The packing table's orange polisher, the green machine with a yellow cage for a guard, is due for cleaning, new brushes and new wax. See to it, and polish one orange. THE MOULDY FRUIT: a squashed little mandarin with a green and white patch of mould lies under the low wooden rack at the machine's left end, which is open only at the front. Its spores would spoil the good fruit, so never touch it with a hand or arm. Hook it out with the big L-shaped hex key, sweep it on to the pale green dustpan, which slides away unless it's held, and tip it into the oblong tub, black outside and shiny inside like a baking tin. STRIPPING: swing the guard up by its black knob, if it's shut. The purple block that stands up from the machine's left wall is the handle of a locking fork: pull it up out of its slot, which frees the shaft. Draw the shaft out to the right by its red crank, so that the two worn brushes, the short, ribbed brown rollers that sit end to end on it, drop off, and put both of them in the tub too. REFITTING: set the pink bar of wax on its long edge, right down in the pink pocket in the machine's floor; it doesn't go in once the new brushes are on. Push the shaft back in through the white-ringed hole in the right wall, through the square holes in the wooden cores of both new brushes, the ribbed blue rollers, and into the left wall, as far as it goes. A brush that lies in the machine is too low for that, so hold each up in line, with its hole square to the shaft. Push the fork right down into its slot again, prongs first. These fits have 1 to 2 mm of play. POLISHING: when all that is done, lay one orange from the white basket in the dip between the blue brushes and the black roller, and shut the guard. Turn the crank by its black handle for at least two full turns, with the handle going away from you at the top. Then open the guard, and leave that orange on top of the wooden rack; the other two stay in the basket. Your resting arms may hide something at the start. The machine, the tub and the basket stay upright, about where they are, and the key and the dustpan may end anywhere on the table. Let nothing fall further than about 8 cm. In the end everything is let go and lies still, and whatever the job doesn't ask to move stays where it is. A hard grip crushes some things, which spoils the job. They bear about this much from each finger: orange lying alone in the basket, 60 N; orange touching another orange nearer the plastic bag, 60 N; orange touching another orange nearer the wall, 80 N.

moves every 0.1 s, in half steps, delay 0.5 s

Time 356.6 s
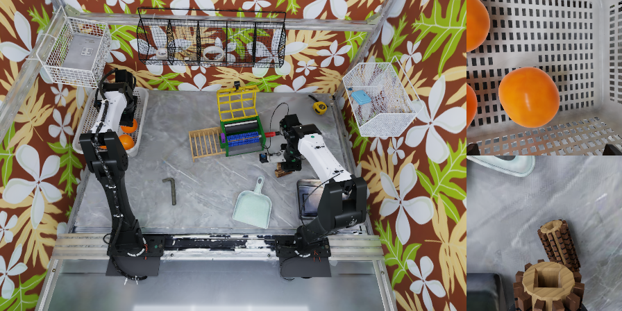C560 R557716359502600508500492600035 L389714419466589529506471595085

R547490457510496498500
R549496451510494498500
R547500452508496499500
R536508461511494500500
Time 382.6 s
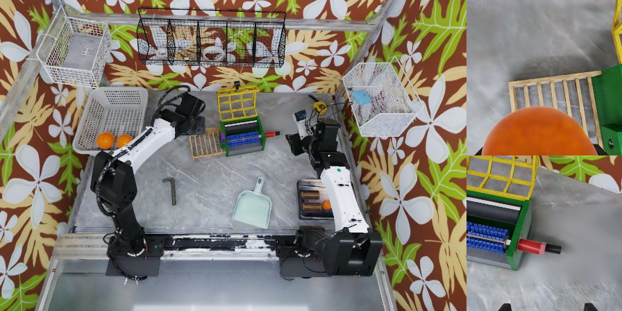C560 R555688383473558577593494537048 L465705400505583556600492503065

R502476536517516510500 L581456523525518498500
R502476532516514508500 L584458519523520497500
R503478527516514508500 L586458520523520497500
R503480527516512506500 L599456524525522498500
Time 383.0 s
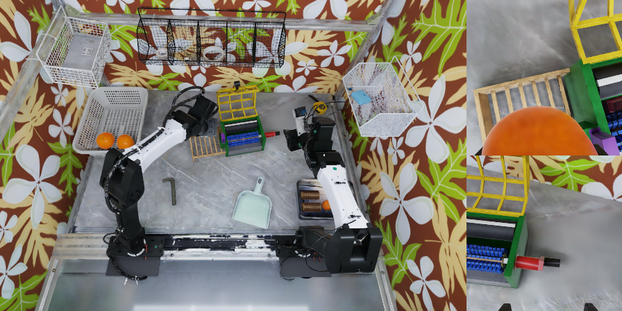C560 R554687387476553581595497530048 L476705401509581558600495493065

R501482523516510506500 L580458516523518497500
R503484523513510505500 L579468519523516497500
R503484518512508504500 L579474530522514495500
R503484518512508504500 L580476536522514495500
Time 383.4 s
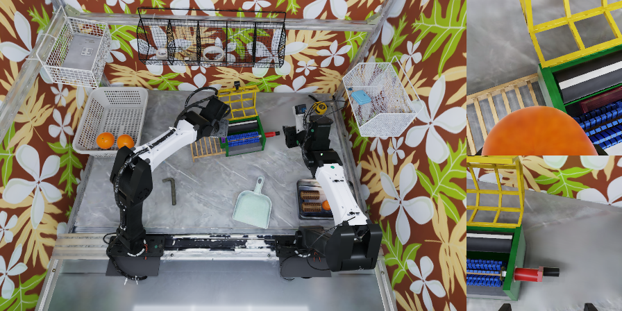C560 R554686389478550584597499526048 L488705402513579560598497482065

R503484518512506504500 L578488537522512495500
R503484518512506504500 L568492534519510494500
R503484518512506504500 L560488536520508492500
R502484516512506504500 L551478533520506492500
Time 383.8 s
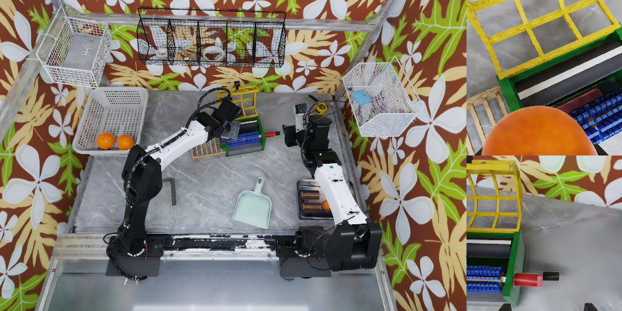C560 R554686390479549585597500524048 L499707402517578561596499473065

R502484516512506504500 L540474529520504490500
R502486516510506502500 L537468526520504490500
R502486516512506502500 L533468523520504490500
R502486516510506502500 L531472522518504490500
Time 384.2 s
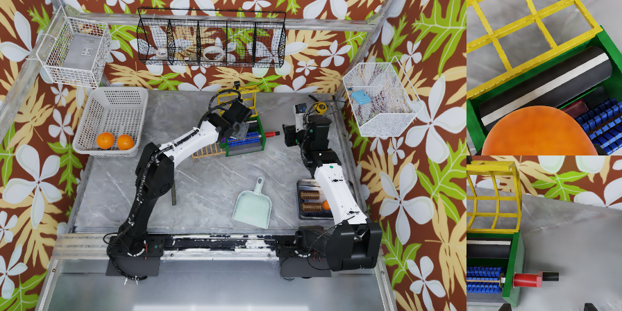C560 R554686390479549585597500524048 L507714406519578560595502468065

R502486516510506502500 L530476520518504490500
R502486516512506504500 L527476519516504491500
R502484516512506504500 L527482517514502492500
R502486516510506502500 L524488516514502492500
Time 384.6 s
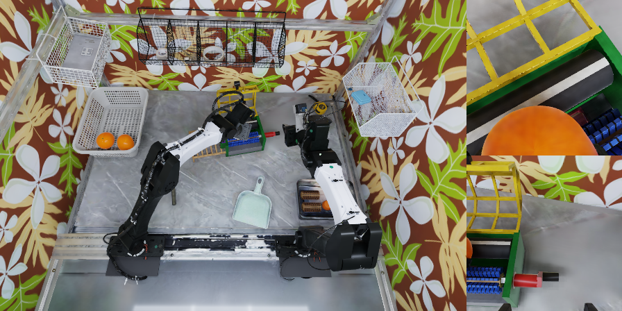C560 R554686390479549585597500524048 L509716408519577561595502468065

R502484516510506502500 L524488516514502492500
R502484516512506504500 L523488514514502492500
R502484516512506504500 L522488512512502493500
R502484516512506502500 L521490513512502493500
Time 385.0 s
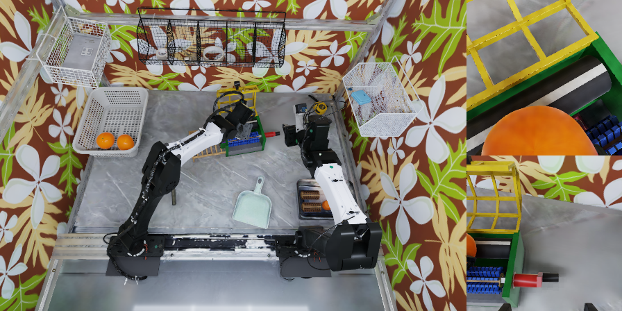C560 R554686390479549585597500524048 L510717409520576562594502467065

R502484516510506502500 L520490511510502494500
R502484516512506502500 L520490511510502494500
R502484516512506504500 L519490509510502494500
R502484516512506504500 L519490509510502494500
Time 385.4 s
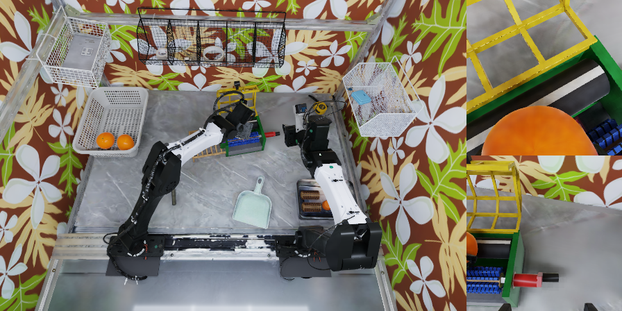C560 R554686390479549585597500524048 L510717409521575563594501467065

R502484516510506504500 L519490509510502494500
R501484517510506502500 L519490509510502494500
R502484516510506502500 L519490509510502494500
R502484516512506502500 L517490510510502494500
R502482516512506502500 L514494507507502497500
R502482516512506502500 L510496504
R502482516512506504500 L507496501
R502482516512506504500 L504496500
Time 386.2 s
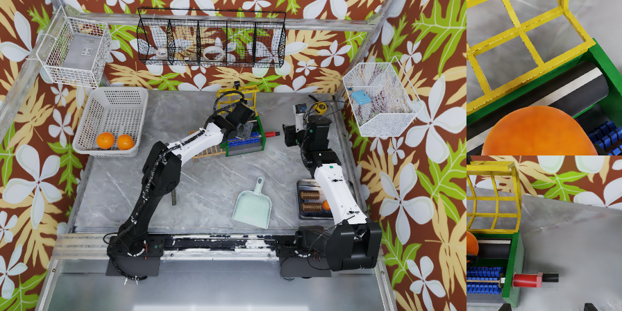C560 R554686390479549585597500524048 L511716410521574564594501467065

R502482516512506504500 L506496500
R502482516512506504500 L506496500
R501484517512506502500 L506496500
R502484514510504502500 L506496500
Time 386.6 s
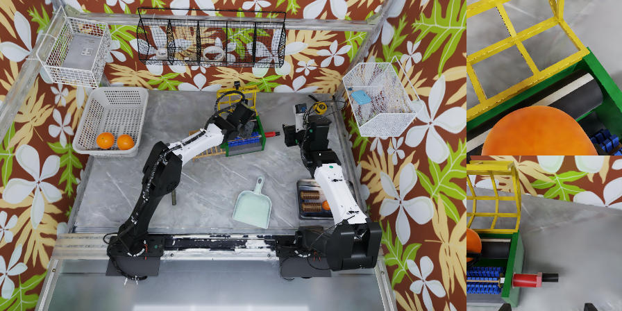C560 R554686390480549585597500523048 L512716411522572566594501467065

R501488513507502501500 L504496500
R502488510507502501500 L506496500
R502488510507502501500 L504496500
R502488510507502501500 L504496500
R502488510507502501500 L504496500
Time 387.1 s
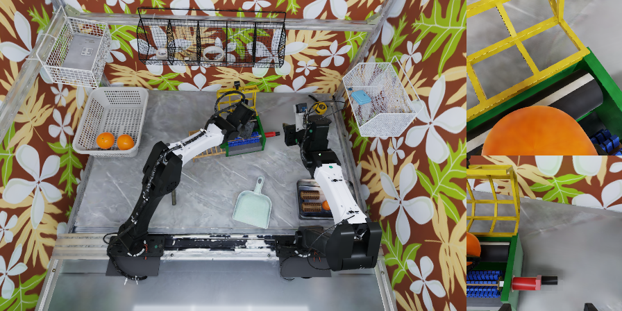C560 R554685391480547586597500522048 L512716411522572566594501467065

R502488510507502501500 L504496500
R501490508507502501500 L504496500
R502494506 L504496500
R502498504 L504496500
L504496500
L504496500
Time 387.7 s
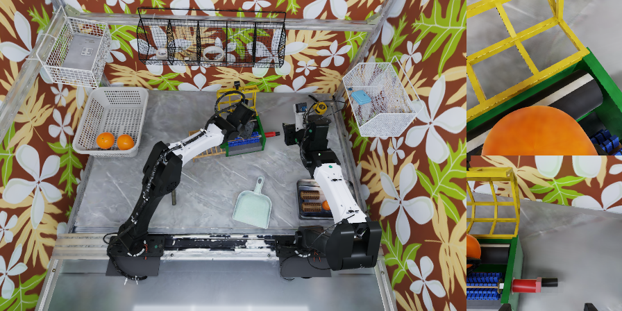C560 R554685392480546587598500522048 L512716411522572566594501467065

L504496500
L503496501
L503496501
L503496501
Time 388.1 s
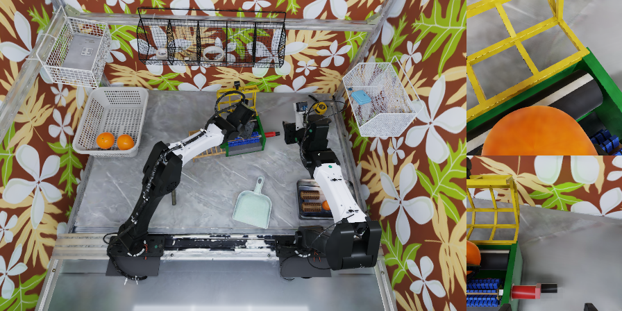C560 R554684393480544588598500522048 L512716411523572566594501467065

L501496502
L503496501
L501496502
L501496502501500497522
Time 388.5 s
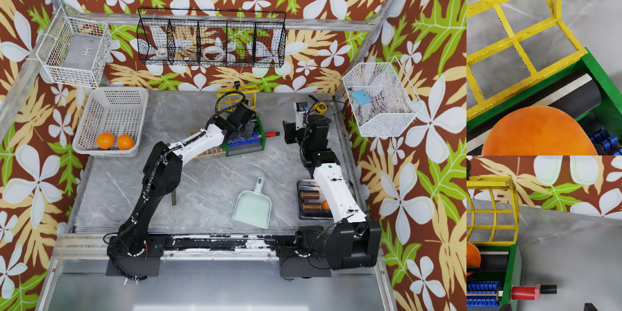C560 R554684393481544588598500521048 L513716411523572566594501467065

L501496502501500497522
L497482493499500498514
L492474482
L484452466
L476426452496498502500
L471412447
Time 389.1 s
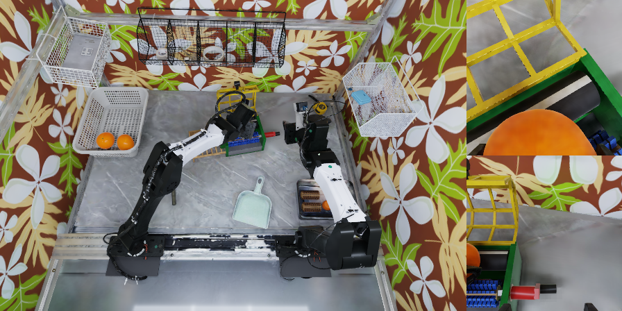C560 R554684393481544588598500521048 L513715411524570567594500467085

R493498503 L455408434502486499495
R484496509 L443424424504476498495
R478494514 L430444414503470501492
R484488513 L443460437501474502495
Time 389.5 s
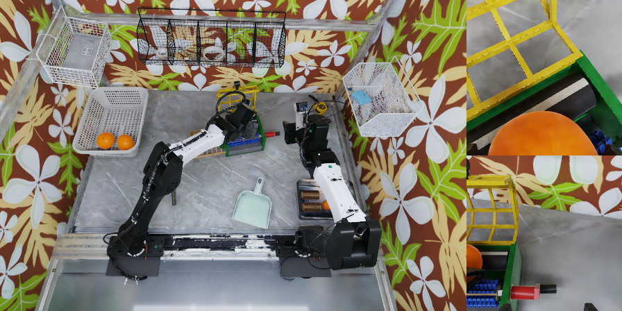C560 R554684393481544588598500521048 L514715409523571566594501466086

R472476527507502501500 L435464443502470499491
R456462540510502502500 L424466443504466498491
R439456551512502502500 L410470429503462501493
R460460538510504502500 L432464446504470500500
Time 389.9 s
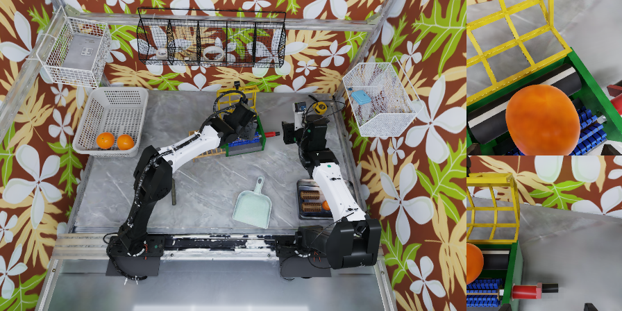C560 R552686393480546587598500522048 L510704400521569569596501470080

R464460539512506502500 L425470451506470500491
R457460544512506504500 L413488452506468500495
R439456556512504504500 L394502442505464502494
R453462543510504502500 L420490458506470500500
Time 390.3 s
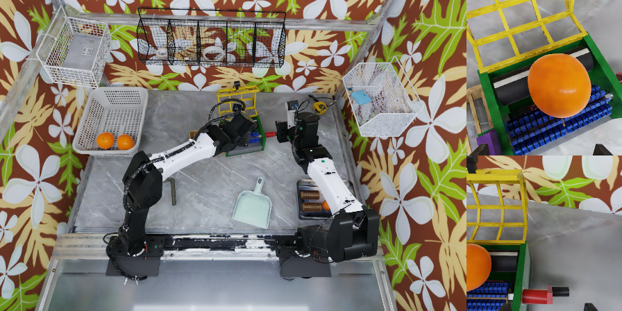C560 R545686397479546586597500524048 L503702391512569572598502482069

R457460544510506502500 L426484463507472497495
R454458545510506502500 L423490465507472497492
R438458554510504504500 L408502456506470500493
R433466558510504502500 L413500458506472500492
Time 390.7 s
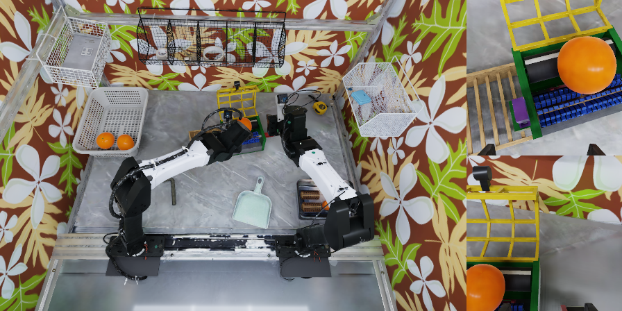C560 R536685403479544587597500524048 L494702383502567574600503494062

R438470560508504503500 L422496463506474500495
R448470556508506503500 L432494467507476501500
R453474554508504503500 L441494473505480502500
R462478548505504502500 L449494476503484503500
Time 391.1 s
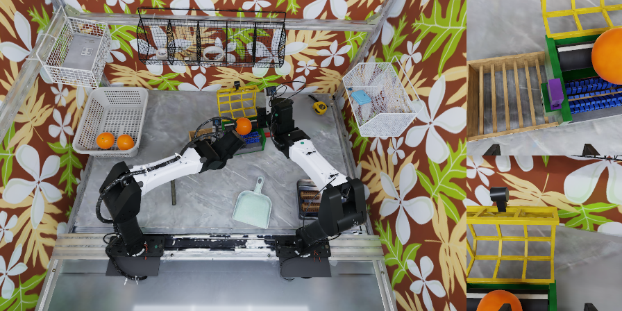C560 R527682410479542588597500523048 L485703379495565576600502505052

R467482546 L455492480502488504500
R476484536 L457490481502490504500
R481490527 L463490483500492506500
R483494522 L465490484500492506500
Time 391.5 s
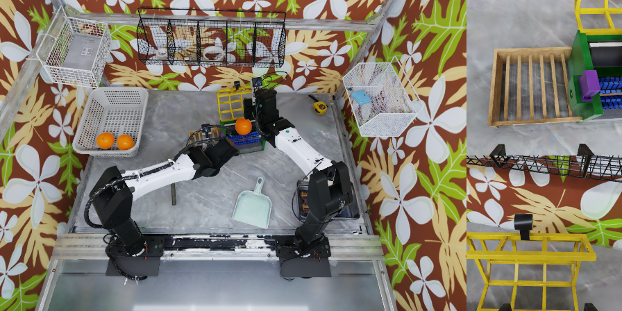C560 R517681419479540589597500523048 L479704375489563577599500515048

R484496520 L468490485500494506500
R485496517 L468490485500494506500
R487496516 L468492485499494507500
R490494513 L468492485499496507500
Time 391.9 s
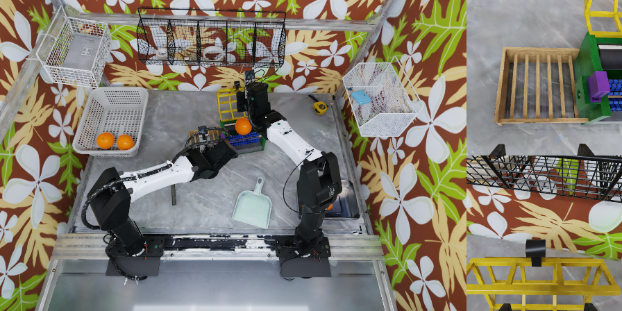C560 R512680425479538590598501522048 L477704374487562577598498518048

R490494513 L470492484499496507500
R490496513 L470492484499496507500
R489496511 L470490486499496507500
R492496508 L470492484499496507500
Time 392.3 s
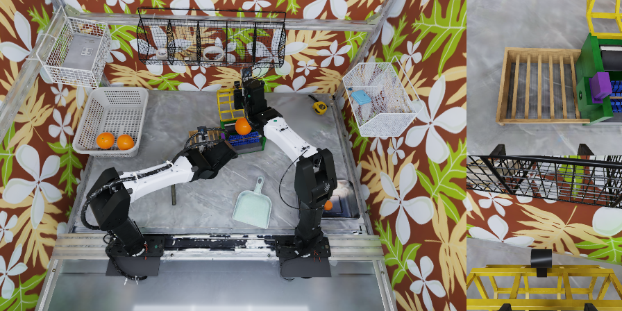C560 R509680428479538590598501522048 L477704374487562577598498518048

R497496503 L470492484499496507500
R499494503 L470492484499496507500
R499494503 L470492486499496507500
R499494503 L470492486499496507500
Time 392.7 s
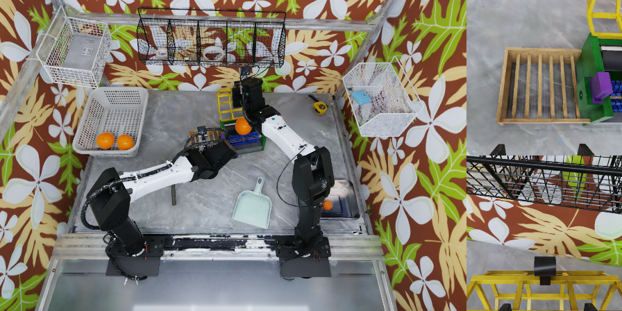C560 R508680430480538590598501522048 L477704374487562577598498518048

R499494503 L473492487500496504500
R499494503 L476494488500496504500
L476496488500496504500
L476496490500496504500
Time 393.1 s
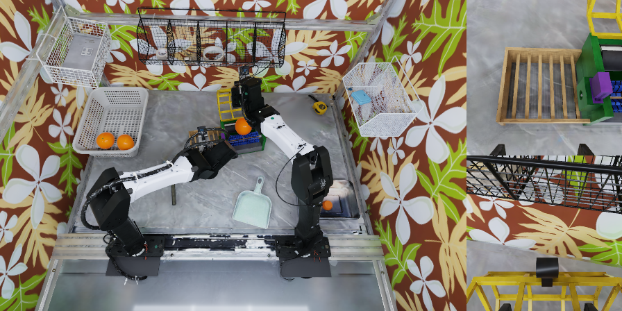C560 R508680430480538590598500522048 L477704374486562577598499519048

L478496490500496504500
L478494490500496504500
L479494491500496504500
L479494491
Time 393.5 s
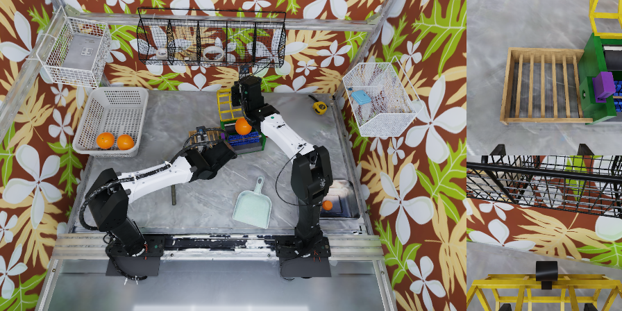C560 R508679431480538590598500521048 L476703374486562577598499519048

L479494491
L479494491
L479494491
L482494492
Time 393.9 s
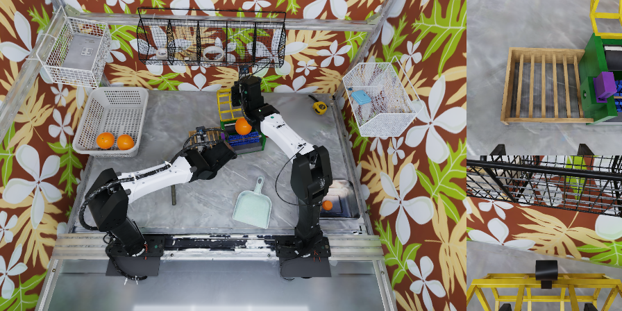C560 R508680431480539590598500521048 L476703374486562577598499519048

L487498495
L492502497
L495504498
L495504498
L497504499
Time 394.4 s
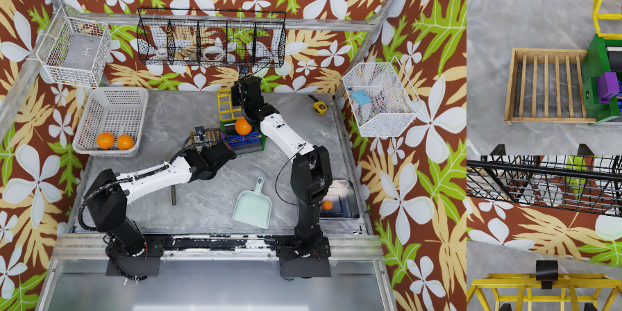C560 R508679431480539590598500521048 L474702373485562577598500520048

L497502499
hold
hold
R496506512
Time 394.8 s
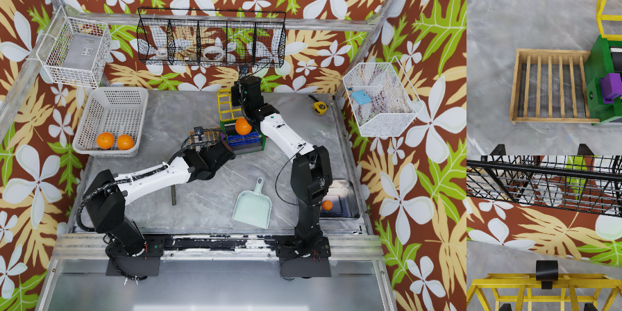C560 R508679431480539590598500521048 L474702373484562577598500520048

R495512524
R492522538
R493528542
R496522536
R496514532
R498506527
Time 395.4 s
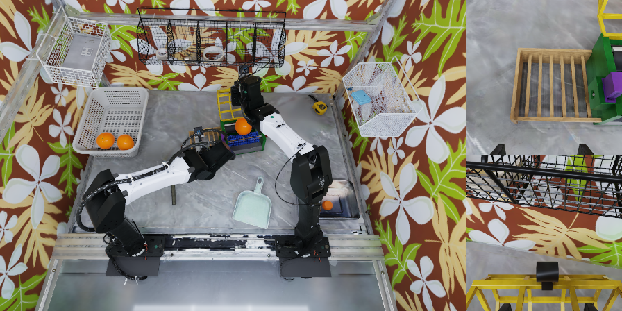C560 R507680433480538590598500521048 L473703372484562577598501520048

R502504525
R503508523
R503508523
R503504518
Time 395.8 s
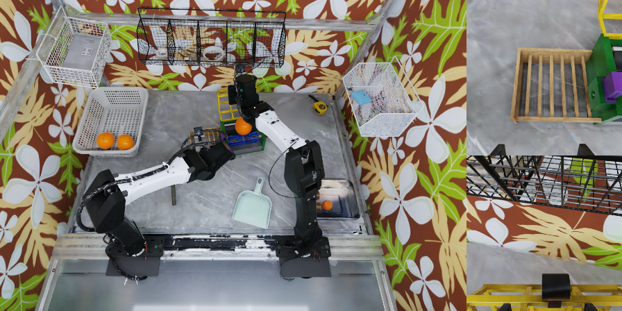C560 R504685437480540590598500521048 L473703372483562577598501520048

R502504516
R502504516
R502506516
R505506511
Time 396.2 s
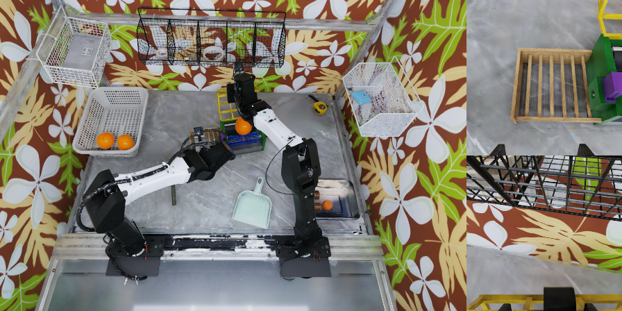C560 R504686440481539590598500521048 L473703372484562577598501520048

R506506508
R507502506500498500495
R506502504502498499495
R504502505502498499494
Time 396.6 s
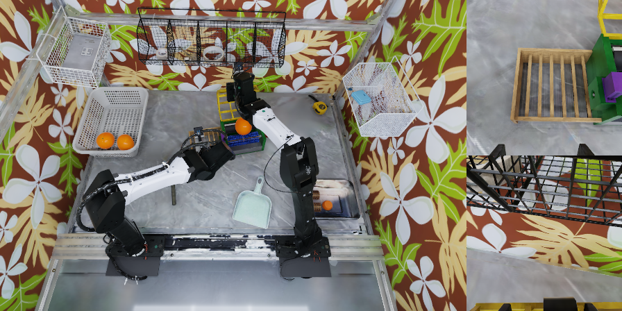C560 R503686442481538590598500521048 L473703372484562577598501520048

R504502505500498500494
R504502505500496500494
R504502505500496500494
R504502505500496500494
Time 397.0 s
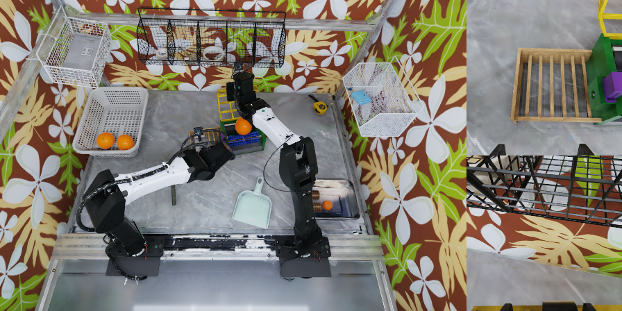C560 R503687443481538590598500520043 L473703372483562577598501520048

R504502505502498499494
R502502504502496499494
R499502503500496500494
R499502503500496500494
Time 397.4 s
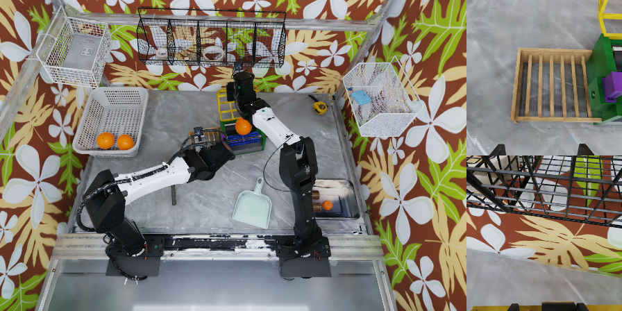C560 R504687443481538590598500520035 L473703372483562577598501520048

R496502502502496499494
R496502502502496499494
R496502502502496499494
R499502503500496500495
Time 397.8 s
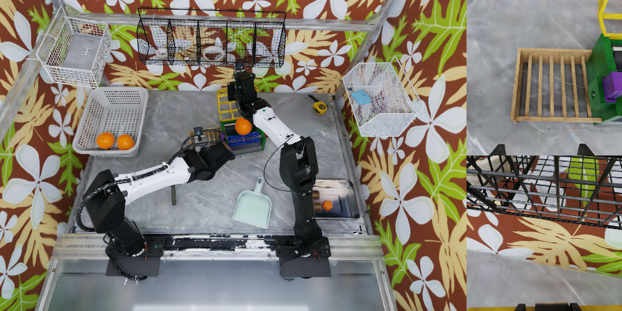C560 R505687443482539590598500520027 L473703372483562577598501520048

R499502503502496499495
R496502502502496499507
R496502500
R496502500
